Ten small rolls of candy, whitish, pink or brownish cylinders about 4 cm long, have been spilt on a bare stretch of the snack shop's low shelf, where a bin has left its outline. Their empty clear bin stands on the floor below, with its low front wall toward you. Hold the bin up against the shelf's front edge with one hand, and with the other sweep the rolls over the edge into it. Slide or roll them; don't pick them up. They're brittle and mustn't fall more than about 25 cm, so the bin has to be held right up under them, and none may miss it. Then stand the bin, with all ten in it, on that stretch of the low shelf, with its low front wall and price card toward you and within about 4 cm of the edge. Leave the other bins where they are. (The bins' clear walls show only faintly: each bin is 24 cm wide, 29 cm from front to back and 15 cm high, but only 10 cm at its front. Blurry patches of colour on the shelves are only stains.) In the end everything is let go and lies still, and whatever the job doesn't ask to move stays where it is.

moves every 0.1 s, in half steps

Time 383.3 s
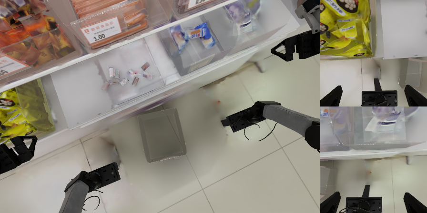C578 R603613322484588544594499535095 L395613242484588544592498538095

R484508492500492500460
R468516484498484499460
R436530467498468499470
R417538455498460499492
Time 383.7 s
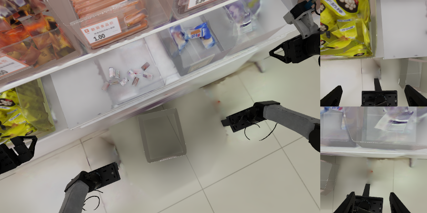C578 R596616319480589540588499547050 L395613242484588544592498538095

R407544448501456498500
R407544448501456498500
R408548451502460501500
R407552453502462501500
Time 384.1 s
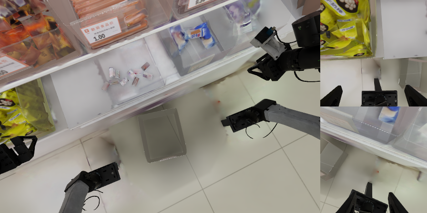C578 R580625308470591529569499573048 L395613242484588544592498538095

R402560446502460501500
R397564441503458504500
R393574432504458506500
R391578427505458507500
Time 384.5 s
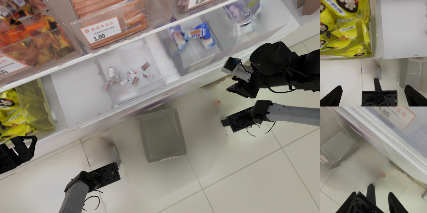C578 R565639295465592518543499590048 L395613242484588544592498538095

R390584420505460509500
R388588419504462511500
R393594414503468512500
R397596410504470515500
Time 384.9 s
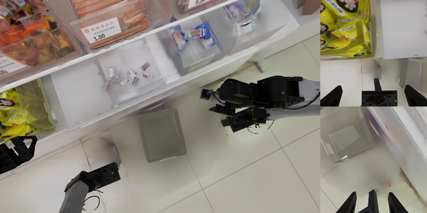C578 R551656279464593509518498598048 L395613242484588544592498538095

R402596404503472517500
R407598399504474520500
R413600395503480521500
R419600392503484521500
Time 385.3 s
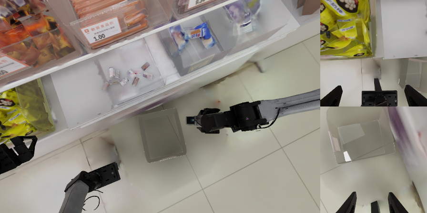C578 R542677262463593504499496600048 L395613242484588544592498538095

R425600390500488522500
R425600388499490524500
R428602387499490524500
R430604384499490524500
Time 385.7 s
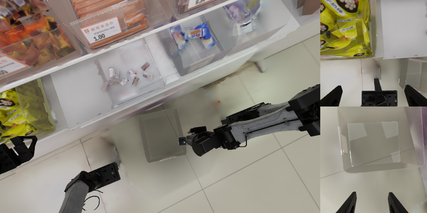C578 R536698245461592502488493599048 L395613242484588544592498538095

R429602381498490523500
R423594376494490526500
R423578385494492526500
R434570399493492523500
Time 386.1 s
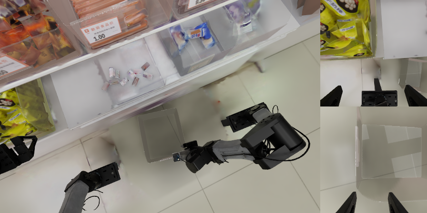C578 R529716227456590499479491597048 L395613242484588544592498538095

R451548427496496518500
R464534447497498514500
R478516472500500509500
R485506486501502507500
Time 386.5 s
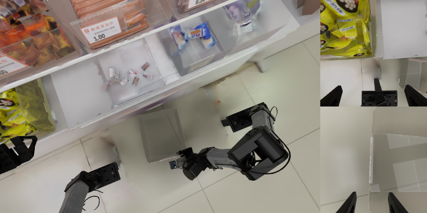C578 R524722219451587496477492597048 L395613242484588544592498538095

R493504496
R496504500
R496506498
R498506499
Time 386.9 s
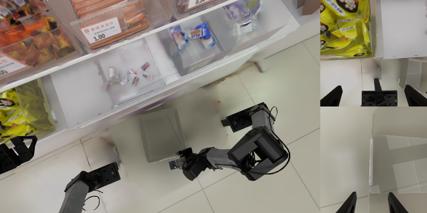C578 R524722219450587496478492597048 L395613242484588544592498538095

R498506499
hold
hold
hold
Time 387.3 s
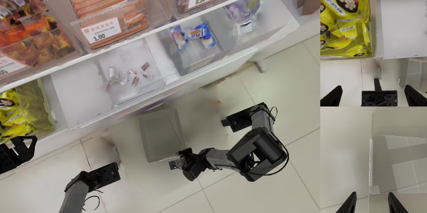C578 R523722219450586497478491597048 L395613242484588544592498538095

hold
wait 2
R488514497
R475528492
R454552489500502500500
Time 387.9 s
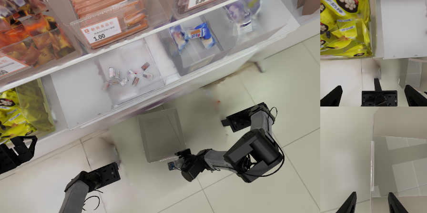C578 R521725217449586497478491597048 L395613242484588544592498538095

R444566491
R442574496
R445576504
R457562506
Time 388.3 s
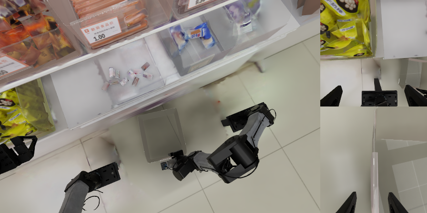C578 R514736216449586499480490598048 L395613242484588544592498538095

R468548502
R483524498
R490508497
R496502500
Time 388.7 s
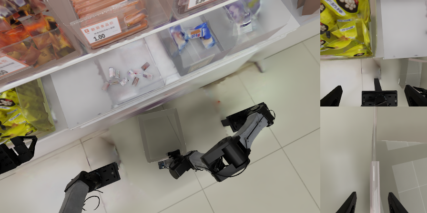C578 R510742216449586499480490598048 L395613242484588544592498538095

hold
hold
hold
hold
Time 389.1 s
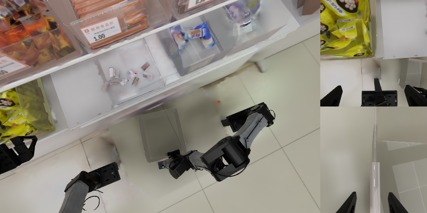C578 R510742216449586498480490597048 L395613242484588544592498538095

hold
hold
hold
hold
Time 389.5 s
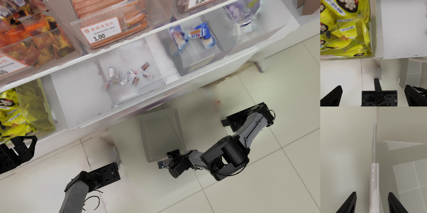C578 R510743216450586497479491597048 L395613242484588544592498538095

R500500500500500500460 L516506508506506501460
R500500500500502500460 L534512517512514499460
R500500500500502500471 L567524532523526498460
R500500500500502500494 L593526547536536500460
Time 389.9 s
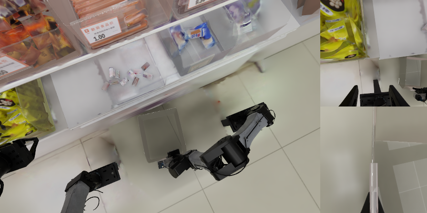C578 R509742216450586497480491598004 L401617244489587549596496529038

L612530561546544498460
L616526572553546497472
R500482500 L614520580556544494489
R499466502 L613516584559542493500
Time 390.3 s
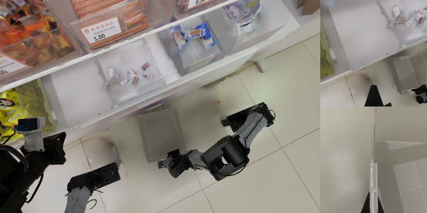C578 R509743216450586497480492598004 L422627251507575566600492498000

R499432502 L607510586557538492500
R499398502 L601504585559534493500
R493360501502496501497 L589494586557530492500
R472328498503496508497 L584490588557530492500
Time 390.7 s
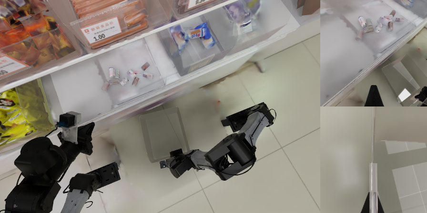C578 R515736216458591495477495597004 L440636261528561574595491472000

R446306496503490517497 L573482593554528493500
R432296498505486522497 L569480596551528491500
R428298505507480521497 L561478608546530493500
R433304510511476519497 L557476612546534493500
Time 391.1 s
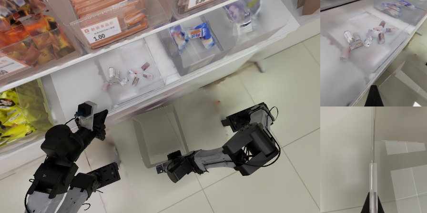C578 R510715215458590490472497596004 L449641274539550578591493459000

R436316509511474519497 L543470626541534493500
R437322505510474520497 L531466633538534494500
R443346512509480522497 L512456644536530495500
R447366518507486523497 L504438656537530493500
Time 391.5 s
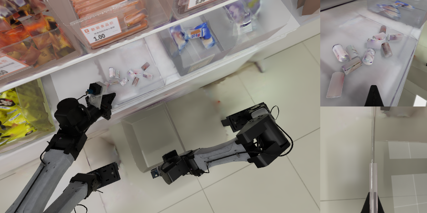C578 R505701216461591487461497592004 L451648294549546574585493448000

R450386525507490523497 L496436658536528495500
R449396526506494525497 L493450652529528496500
R447398517504498529497 L493464643523528498500
R445394504500498531497 L493474639518528500500
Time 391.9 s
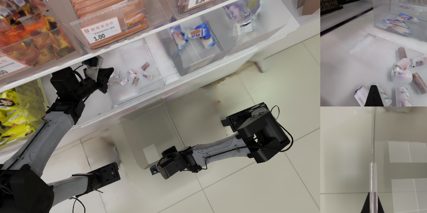C578 R506700220465593488459496591004 L449645320557539573580496440000

R442392496499498533497 L493488610513534502500
R443392494499498535497 L496504582506542501500
R441390493500498536497 L499520539501548503500
R441392493500500536497 L504532511496552503500
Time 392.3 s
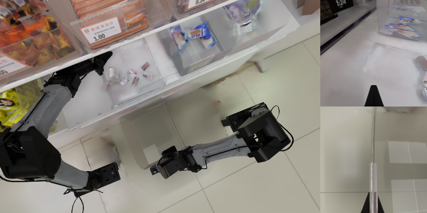C578 R505699220465593487458497591004 L446645336567537564569500428000

R443396494499500535497 L510526489495542502500
R451414501501502530497 L511514481496530500500
R464440505502504523497 L510504480498518499500
R478472505503504512497 L506498487499512497500
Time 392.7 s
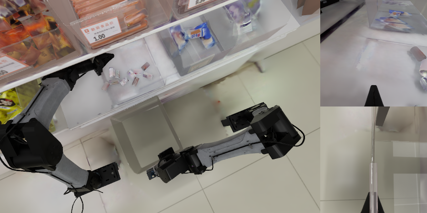C578 R499687219453587486458492591004 L447649335574540555560499420000

R491496505502502505497 L503494495502508496500
R499508502 L502492496502506496500
R503508499 L500494500
R503508499 L499496502
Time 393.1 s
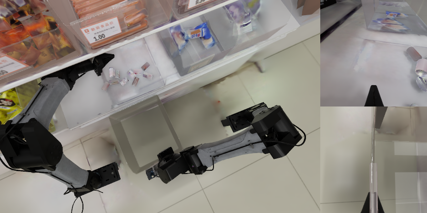C578 R498686219451586487459490591004 L448647334576538553557499418000

R503508499
R503508499
R503510499 L499504502
R504510500
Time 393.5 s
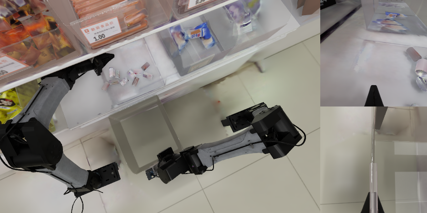C578 R498686219451586487459490591004 L448648334576538552557499418000

R506510501
R506510501
R506510501
R506510501
R504508500
R504508500
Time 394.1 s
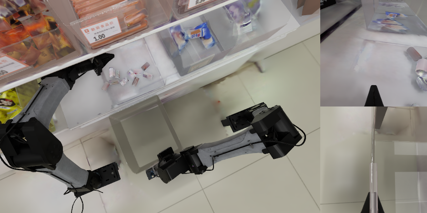C578 R498686219451586487459490591004 L448648335576538552557499418000

R503506499
R503506499
R503506499 L496518498
R503504499 L492536498500502500500
R503504499 L502544481500508500500
R503504499 L516548463500514500500
R503504499 L532534444500522500500
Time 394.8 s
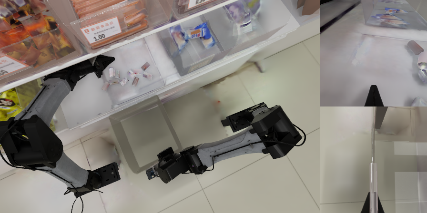C578 R498686219451586487459491591004 L447653333577539550555498417000

R503504499 L541516438503526499500
R502504501 L548500434504528500500
R502504501 L550498424500528500500
L556498416497526501500
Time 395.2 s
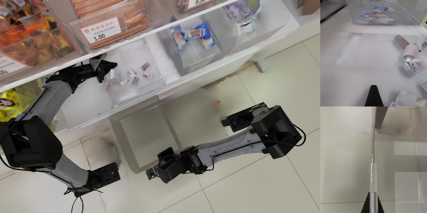C578 R498686219451586487459491591004 L451654327582538543547500412000

L560498413496524500500
L558498413496518500500
L556498416498512499500
L555498418498508499500
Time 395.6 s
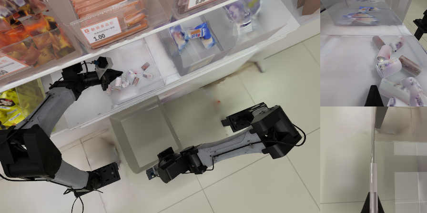C578 R498687219451586487459491591004 L458654316585538537540499408000

L554496426
L551496431
L547496436
L543496439
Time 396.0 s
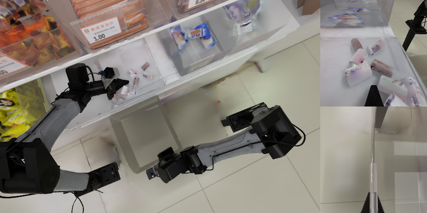C578 R498687219452586487459491591004 L465654306586537534537498407000

L541496442
L541494444
L539494443
L538494445
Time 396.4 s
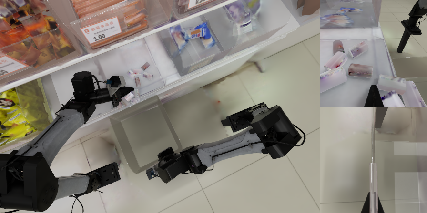C578 R498687219452586487459491591004 L470654299586537534537498407000

L537494447
L530476457502502501500
L524458465504508502500
R513498506 L511438496504512502500
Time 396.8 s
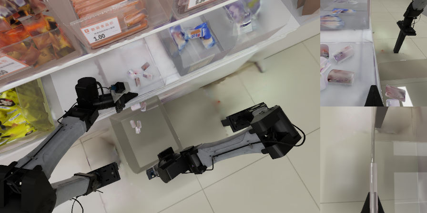C578 R499687219452587486459491591004 L474652292587538532535497407000

R526498510 L506424521504514502500
R542494518 L503438571504504502500
R548474521498502508497 L501480598497492501500
R541448520493504514497 L494522626488480501500
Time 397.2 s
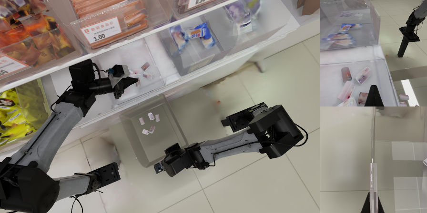C578 R510696225460591490458491590004 L476641306588536532534503406000

R531430515490504520497 L491532642487470500500
R519426511489504523497 L489516659495466502500
R519434516489504522497 L487500667500462500500
R519448516491504518497 L487496654502464501500
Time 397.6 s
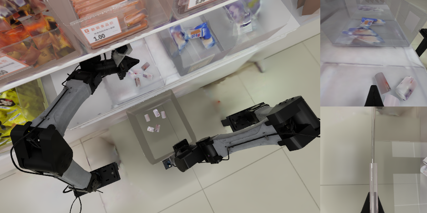C578 R517691229456589488458492590004 L476645330582538542546499411000

R515456514493504514497 L485500635502466501500
R501460507494502513497 L485516591499478502500
R489460499493502514497 L485526559497490501500
R481458493493502514497 L487526527496494503500
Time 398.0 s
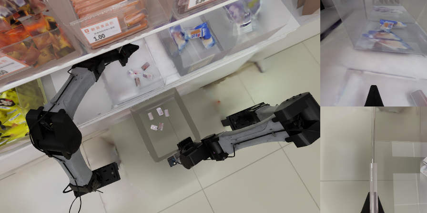C578 R521691230456589488458492590004 L474647345578537550554499416000

R481460493493502514497 L491518514
R481460493496502513497 L497508501
R483460494496502513497
R485464495497502512497
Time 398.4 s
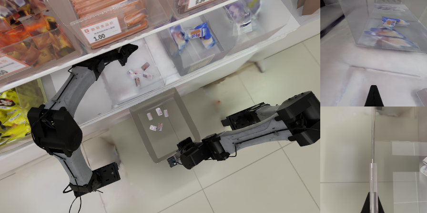C578 R520688230454588486458492591004 L473649345578538550554498416000

R485476499497504510497
R490490502499504506497
R495500502
R498502504
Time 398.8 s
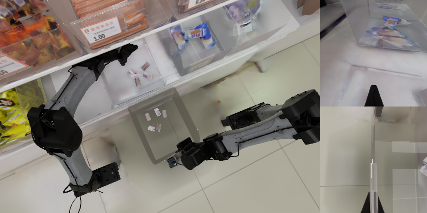C578 R518685229451586485459493591004 L473649346577539551555499417000

R497504505
R499504506
R498502504
hold
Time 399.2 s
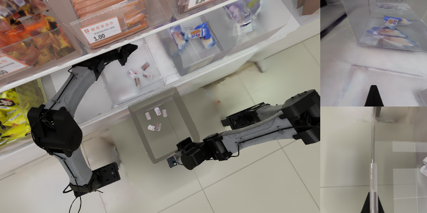C578 R518685230450586486460492591004 L473649346577539551556499417000

R502504501
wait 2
R502504501
R502504501 L503518495501502498500
L504534491501504498500
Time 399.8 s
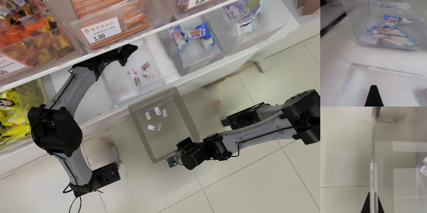C578 R518685230450585486460491591004 L473651345577539551556498417000

L517534475501510498500
L528520465504516497500
L538504454505522498500
L548500439503526499500
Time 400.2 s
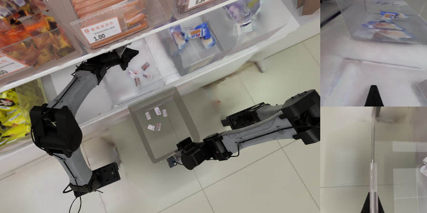C578 R518685230450586486460491591004 L474654342579538548552499415000

L556500427500528500500
L556500421498530499500
L554500422496524498500
L550500424496520498500
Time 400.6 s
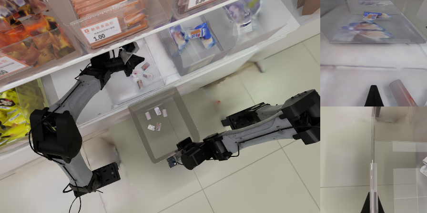C578 R518685230450586486460491591004 L481655333583538540543500410000

L549500426496514500500
L550500429498510499500
L549498431498508499500
L548498434
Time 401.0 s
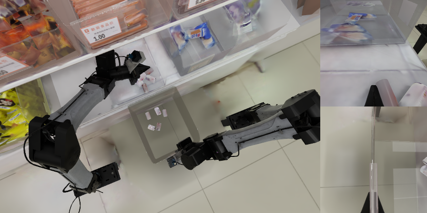C578 R518685230450586486460491591004 L488655322586538535538500408000

L545498440
L541498442
L540498446
L538498450
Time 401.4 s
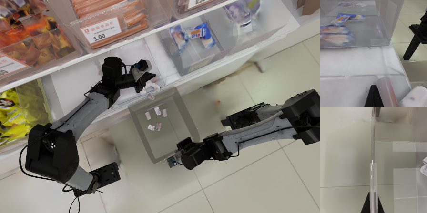C578 R518685230450586486460491591004 L494655313586538534537500407000

L535496450
L535496450
L535496450
L535494450
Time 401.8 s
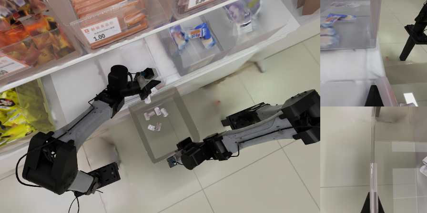C578 R518686230450586486461491592004 L498655306586538534537500407000

L529488459
L524480465
L514480480
L506480492
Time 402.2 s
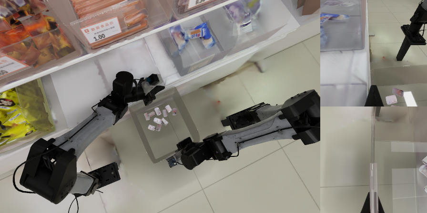C578 R518686230450586487461492592004 L503654300586539534537499407000

L503482499
L503484499
L503482499
L504482497
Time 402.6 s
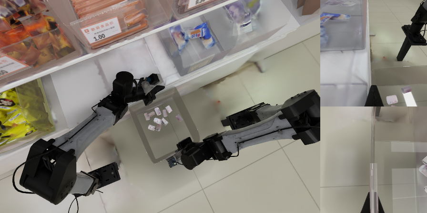C578 R518686230450586487461492592004 L503654300585539534538498407000

L504484497
L504486497
L501494498
hold
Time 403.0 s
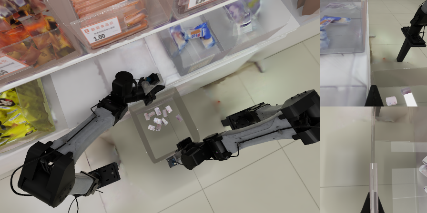C578 R518686230450586487461492592004 L503652300586538535538499407000

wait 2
L485496490499496502540
L472490480498492504540
L443478461496484505540
L419468452495478506540
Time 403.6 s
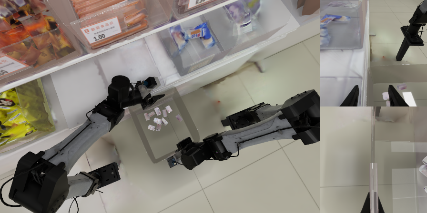C578 R518686230450586487460491591004 L500651296584540536540499408046

L395462438491470509540
L374460434489464513530
L364466427486460515513
L361474421481460515506
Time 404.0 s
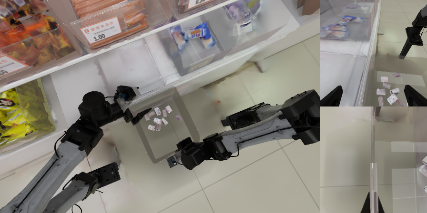C578 R518686230450586487460491591004 L481638282575542551556501417094

R508496484 L363486420477460515500
R516492468501500503497 L364496418474460516500
R513452464 L371502417472462517500
R507410468503502504497 L375508415470466516500
